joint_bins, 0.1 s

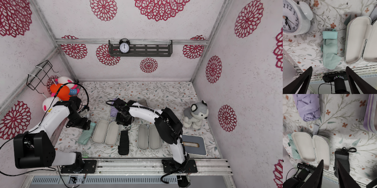R joints 51 115 90 -49 -12 58, 248 68 84, 3 34 -94, -7 -94 -34, 32. L joints 4 79 57 -68 0 16, 214 319 105, -1 0 -100, -22 -97 0, 85. Camera -140 -68 862, 65 -1 -76, 0 -100 0

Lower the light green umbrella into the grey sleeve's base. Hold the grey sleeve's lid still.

130 132 126 135 128 130 84 128 130 117 142 128 128 213
